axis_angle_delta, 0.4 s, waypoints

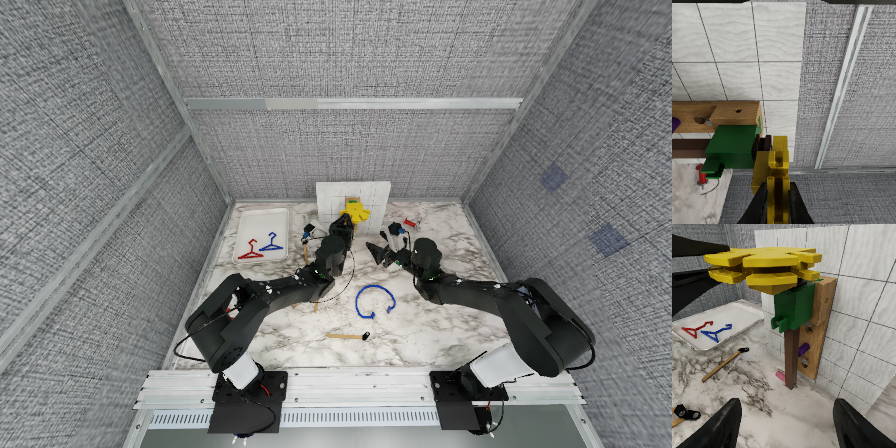R 390 -69 177, 74 65 -17, 66 -75 0, 67. L 419 33 255, 97 -23 2, -2 0 100, 14. Camera -57 67 796, 64 0 -77, 0 -100 0

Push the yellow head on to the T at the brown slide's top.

right position: 0.0 0.0 0.0; gripper: 6.7
left position: 0.2 0.1 -0.2; rotation: 0.44 0.82 0.37 0.2; gripper: 0.0
